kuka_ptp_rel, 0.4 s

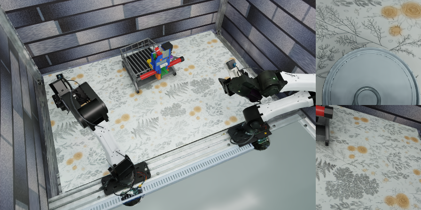R joints 72 32 39 -61 63 35, 183 -238 217, 92 -3 -39, 8 -96 26, 59. L joints 20 112 64 7 14 11, 489 442 56, 76 3 -65, 4 -100 0, 90. Camera -344 303 955, 55 -22 -81, -38 -92 0

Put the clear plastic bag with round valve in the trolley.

R: GRIP(60.0)
L: PTP_REL {A1 -0.33, A2 2.13, A3 1.19, A4 0.86, A5 -0.33, A6 -0.01}
L: GRIP(91.3)
